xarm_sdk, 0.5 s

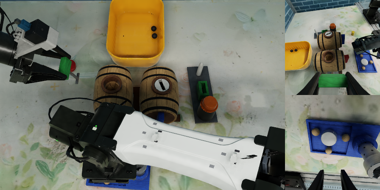R 156 77 82, -6 9 -99, 0 -100 -9, 29. L 343 170 221, -1 -85 -53, -99 7 -8, 44. Camera 11 4 730, 46 0 -89, 0 -100 0
right.set_servo_cartesian([155.9, 76.6, 81.6, -174.7, 3.2, 0.2])
right.set_gripper_position(269)
left.set_servo_cartesian([343.0, 169.5, 221.3, -171.1, -57.8, -101.5])
left.set_gripper_position(405)

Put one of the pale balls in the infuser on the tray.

right.set_servo_cartesian([154.4, 98.0, 51.3, -187.6, -3.0, -5.9])
right.set_gripper_position(264)
left.set_servo_cartesian([342.8, 169.8, 221.3, -171.0, -57.7, -101.6])
left.set_gripper_position(0)
